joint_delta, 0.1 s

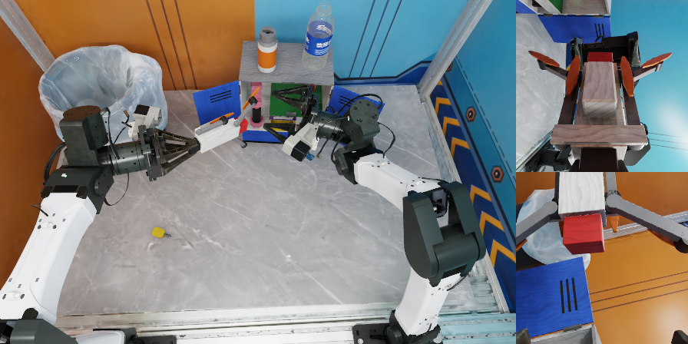R joints 15 113 73 55 -59 -66, 454 -38 285, 27 95 13, 16 -18 97, 91. L joints -2 84 71 -17 69 -62, 353 132 311, 26 -95 -17, 5 -17 98, 22. Camera 2 18 860, 47 -3 -88, -5 -100 0

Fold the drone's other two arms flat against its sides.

R510516503514521459502 L500500500500500500478
